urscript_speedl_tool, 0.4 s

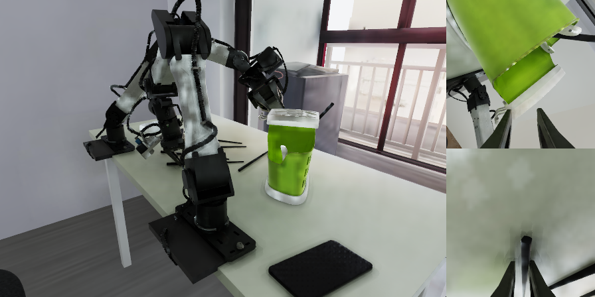R -131 348 792, 23 97 1, -9 1 100, 16. L 151 177 778, 30 39 -87, 82 -57 2, 30. Camera 362, 0 36 93, 100 0 0

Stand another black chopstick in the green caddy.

speedl(in_tool([-0.002, -0.001, -0.001, 0.01, -0.01, 0.00]), a=5) # right
rq_move(254) # right
speedl(in_tool([0.001, -0.002, 0.001, 0.01, 0.01, -0.01]), a=5) # left
rq_move(173) # left
